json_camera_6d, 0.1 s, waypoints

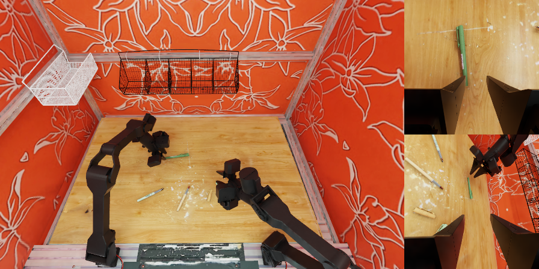R 66 167 777, -59 -21 78, 1 -97 -25, 39. L -188 105 989, 42 57 70, 4 77 -64, 32. Camera 882, -1 -64 -77
{"right": {"position": [0.066, 0.167, 0.777], "rotation": [-0.809, 0.142, -0.571, 0.007, -0.968, -0.250], "gripper": 0.039}, "left": {"position": [-0.188, 0.105, 0.989], "rotation": [0.905, -0.298, -0.305, 0.036, 0.765, -0.643], "gripper": 0.032}}

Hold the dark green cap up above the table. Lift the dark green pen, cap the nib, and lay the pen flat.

{"right": {"position": [0.066, 0.167, 0.777], "rotation": [-0.810, 0.140, -0.569, 0.008, -0.968, -0.249], "gripper": 0.039}, "left": {"position": [-0.195, 0.080, 0.959], "rotation": [0.904, -0.294, -0.310, 0.032, 0.770, -0.638], "gripper": 0.033}}
